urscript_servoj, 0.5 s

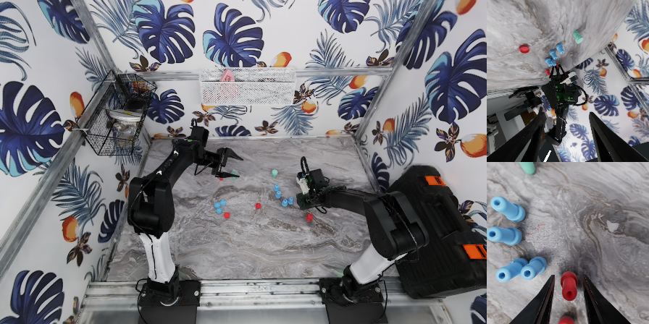R joints 16 95 46 -15 0 0, 341 -206 27, 42 12 -90, 27 -96 0, 40. L joints -13 112 93 -48 59 -83, 393 70 208, 2 -88 -48, 84 -24 48, 65. Camera -130 45 881, 63 0 -77, -1 -100 -2
servoj([0.2862, 1.6589, 0.8034, -0.2541, 0.0030, -0.0003]) # right
rq_move(146) # right
servoj([-0.2200, 1.9537, 1.6305, -0.8378, 1.0372, -1.4572]) # left
rq_move(75) # left

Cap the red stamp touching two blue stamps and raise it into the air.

servoj([0.2860, 1.6583, 0.8029, -0.2554, 0.0030, 0.0026]) # right
rq_move(232) # right
servoj([-0.2056, 1.9357, 1.6387, -0.8466, 1.0847, -1.4669]) # left
rq_move(74) # left
